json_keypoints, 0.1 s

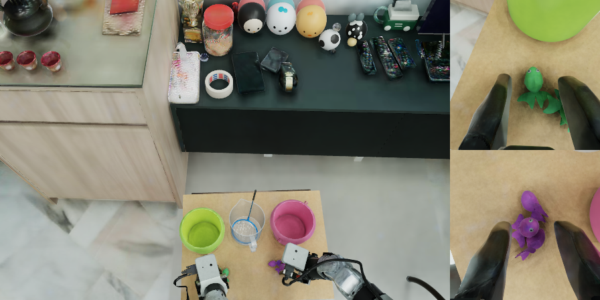R 275 -116 217, 25 60 -76, 92 -40 -1, 32. L 275 90 211, 65 17 -74, 23 -97 -2, 37. Camera 59 32 1295, 46 -1 -89, -5 -100 -2
{"right": {"points": [245.5, -187.9, 308.7, 251.4, -106.0, 217.3, 299.3, -126.9, 216.6]}, "left": {"points": [197.2, 69.7, 300.3, 281.5, 61.8, 210.6, 268.6, 117.6, 211.8]}}

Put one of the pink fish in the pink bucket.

{"right": {"points": [246.1, -185.0, 304.0, 251.9, -103.5, 212.6, 298.9, -123.8, 211.8]}, "left": {"points": [202.7, 70.9, 296.2, 287.6, 62.7, 207.1, 274.1, 118.9, 207.8]}}
